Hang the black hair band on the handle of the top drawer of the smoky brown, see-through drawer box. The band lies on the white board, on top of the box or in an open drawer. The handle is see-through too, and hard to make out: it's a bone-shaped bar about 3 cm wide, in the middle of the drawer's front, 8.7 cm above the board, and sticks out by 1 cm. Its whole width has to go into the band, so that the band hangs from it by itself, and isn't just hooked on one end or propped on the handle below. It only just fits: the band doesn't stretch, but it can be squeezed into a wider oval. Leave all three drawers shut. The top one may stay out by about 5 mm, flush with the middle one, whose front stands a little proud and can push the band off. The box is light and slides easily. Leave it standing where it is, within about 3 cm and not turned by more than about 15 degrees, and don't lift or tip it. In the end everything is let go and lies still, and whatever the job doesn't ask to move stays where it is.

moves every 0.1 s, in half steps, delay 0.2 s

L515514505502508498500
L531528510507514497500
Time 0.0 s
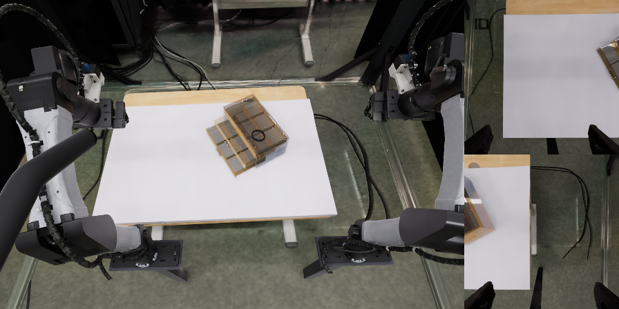C560 R593635359496588547600502503093 L416633354497588548600501504093

L550544517511524494494
L563542524520532491494
L558528529526530493500
L559526535528532491495
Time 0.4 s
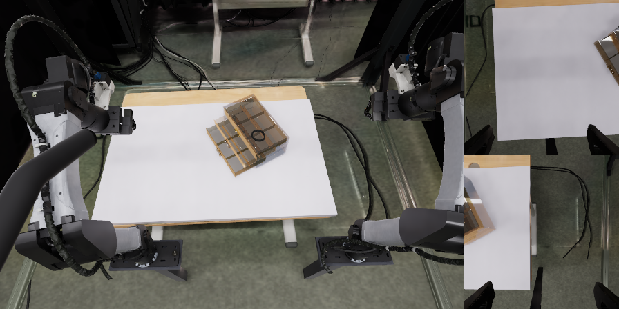C560 R593635359496588547600502503093 L421640354502589546600498498090

L564526540530534491500
L560524538528532491500
L564526538528534491500
L566526541530534489500
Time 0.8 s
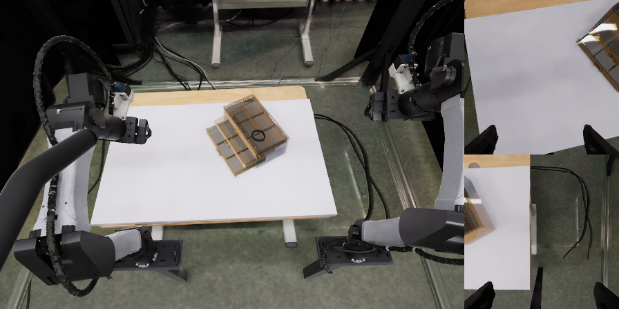C560 R593635359496588547600502503093 L431651356515585551598494481084

L562522536528532491500
L564524536528534489492
L568522539530536489492
L564520536530534489500
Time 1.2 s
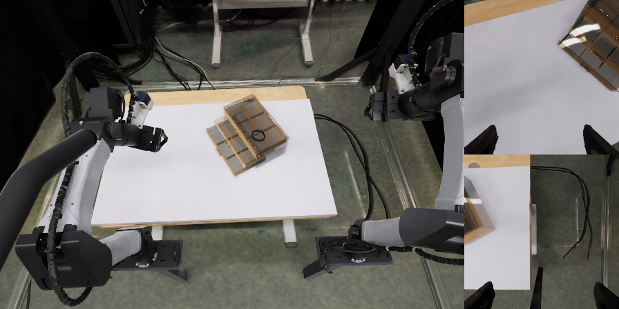C560 R593635359496588547600502503093 L439658359525581553594491468082

L568522537530534489500
L570524539531536487500
L566524537528534489500
L566528537527534489492
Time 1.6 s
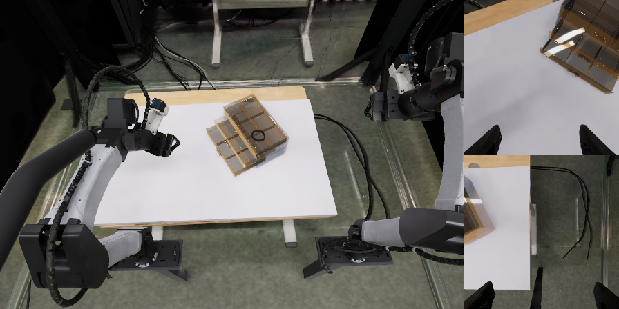C560 R593635359496588547600502503093 L448666361537575555588491453076

L570528538529536487492
L567524535529534487500
L569528533529536487500
L571526536531536487500
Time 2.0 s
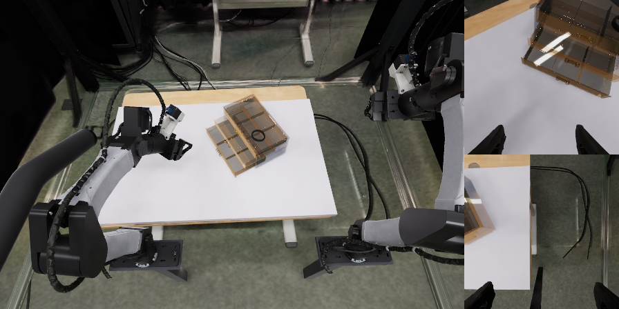C560 R593635359496588547600502503093 L457675365549569553579490440069

L567522535529534487500
L564518530527532487492
L556508527527530489492
L551506524527528489500
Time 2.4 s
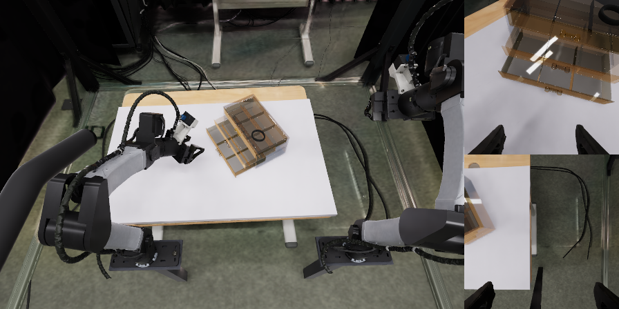C560 R593635359496588547600502503093 L466684368560564549569491428067

L543504518522524490500
L536504513518520491500
L529498509516516493500
L525498507514514492500
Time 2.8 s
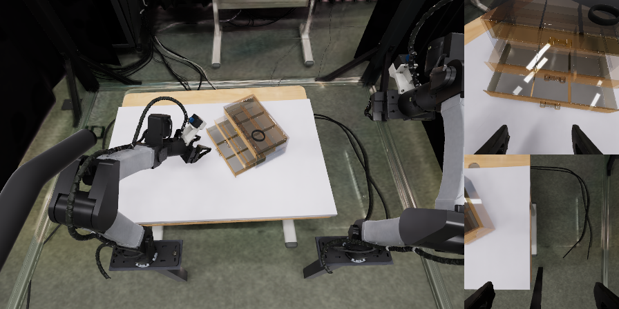C560 R593635359496588547600502503093 L472688371567558547560494421062

L524500504511514494500
L524504502509514494500
L524506502509514496500
L524506502509514496500
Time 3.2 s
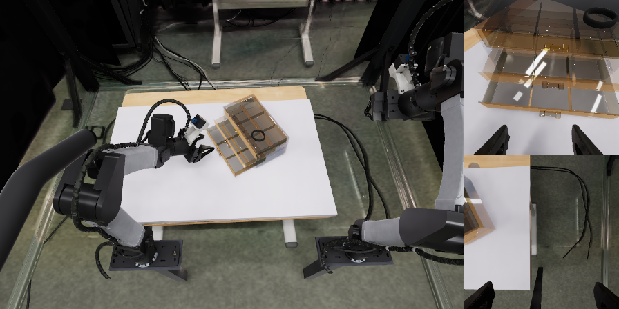C560 R593635359496588547600502503093 L474689372570555546557497418062

L520502502509512496500
L516496501507510495500
L512492500507508495500
L510492500505508495500
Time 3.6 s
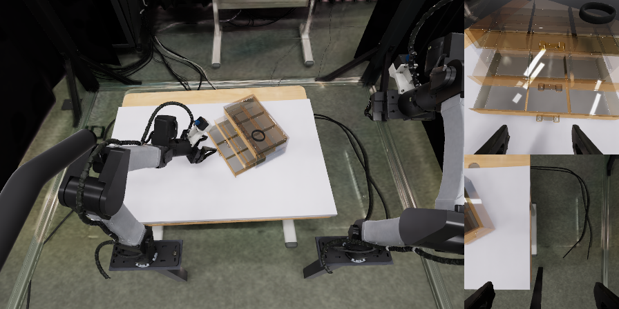C560 R593635359496588547600502503093 L476691372572554544554497416062

L510494500505506497500
L508494499505506497500
L508496499505506497500
L506498499
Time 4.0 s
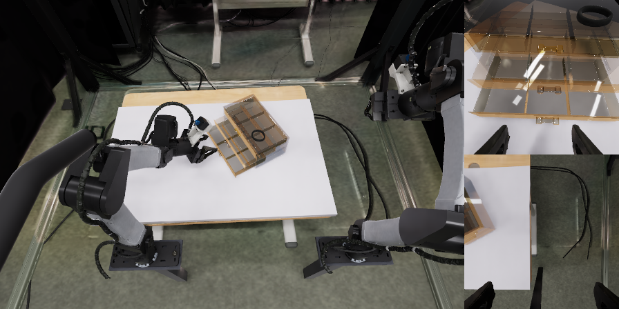C560 R593635359496588547600502503093 L477690372573552544553498415062

hold
hold
hold
hold
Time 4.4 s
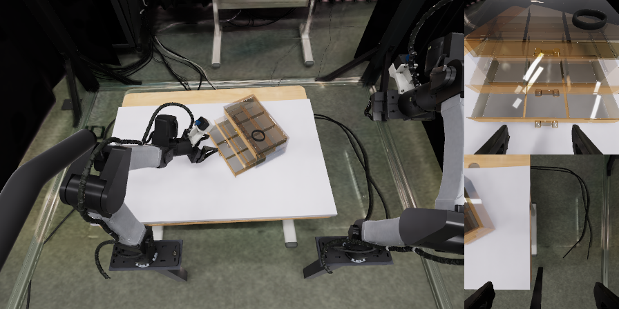C560 R593635359496588547600502503093 L478690372575551543551499414062

hold
L517512505
L535524511
L556536518
L559534531500496502500
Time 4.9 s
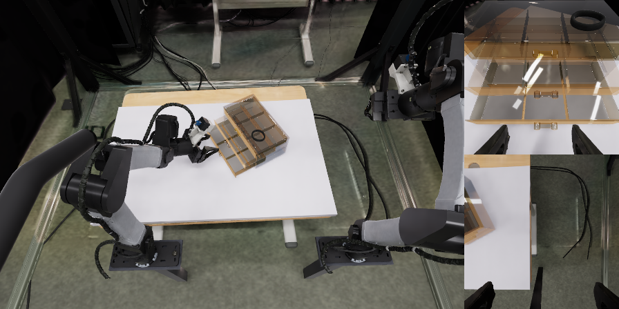C560 R593635359496588547600502503093 L479691372575550542549499413062

L540514538504492501500
L530492546506490499500
L526484546507490497500
L530486548504490499500
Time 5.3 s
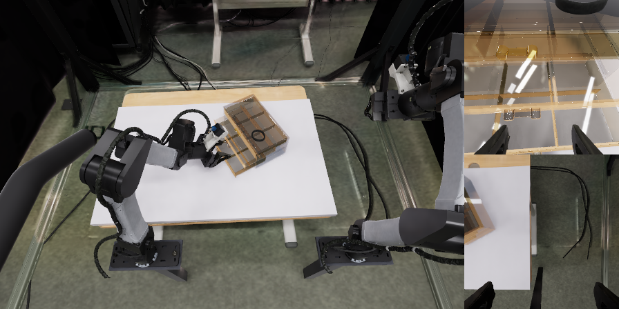C560 R593635359496588547600502503093 L489699372576553537545497411062

L533490543502490498500
L528492536502490500500
L522492533502490500500
L518490532502492498500
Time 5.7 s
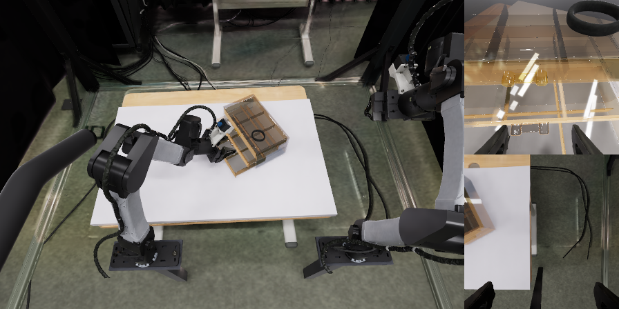C560 R593635359496588547600502503093 L494698376576552539546499411062

L515490529500492498500
L513490529500492498500
L513490527502492500500
L515490527502492500500
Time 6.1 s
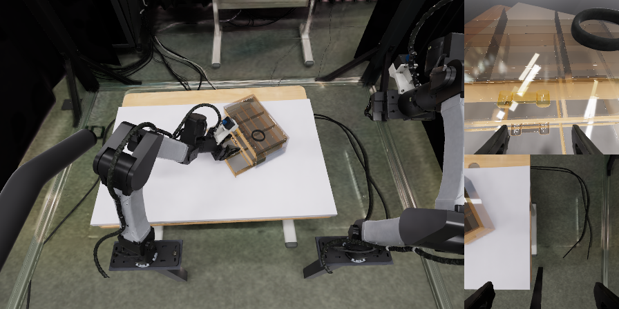C560 R593635359496588547600502503093 L497698378576552539547498412062

L513490527502492500500
L508492524500492500500
L503492519500492500500
L501492516500494500500
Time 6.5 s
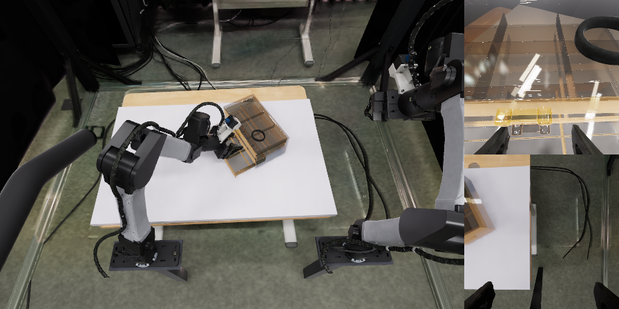C560 R593635359496588547600502503093 L499698380576551540547499412062

L501492516500494500500
L501492516500494500500
L501492514
L500494510
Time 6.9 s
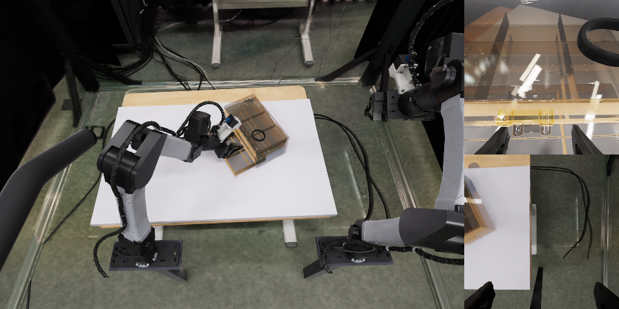C560 R593635359496588547600502503093 L499698381576552540548499412062

L501496506
L501496506
L499496504
hold
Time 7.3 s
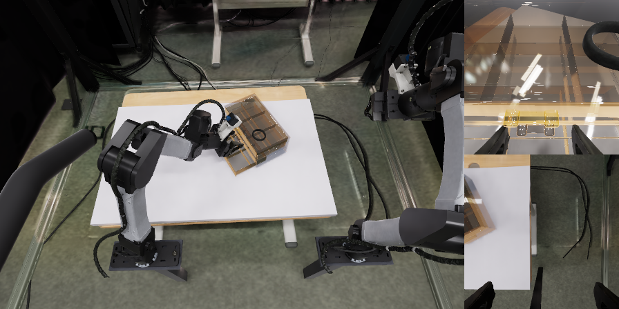C560 R593635359497588547600502503093 L500697382575552541549499413062

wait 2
L481498492
L464496483
L441496467
L422492451
L431484455504504499500
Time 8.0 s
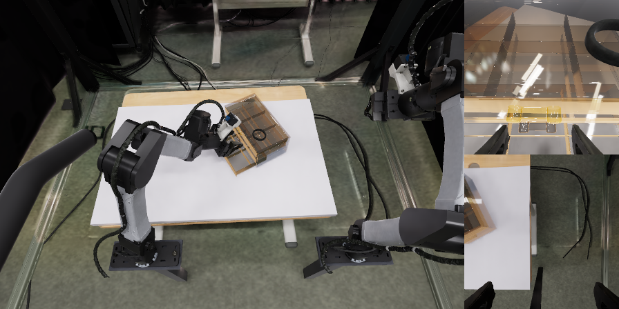C560 R593635359497588547600502503093 L498698381574552542550498414062

L437482454507508497500
L437488446505510497500
L441494446502510498500
L457520455502510498500
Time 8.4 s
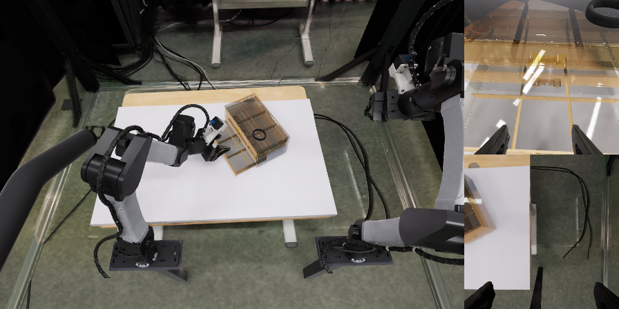C560 R593635359497588547600502503093 L486697377573552544553498415062

L476548463502512498500
L501558472500512500500
L519554487498510500500
L533524500502508498500
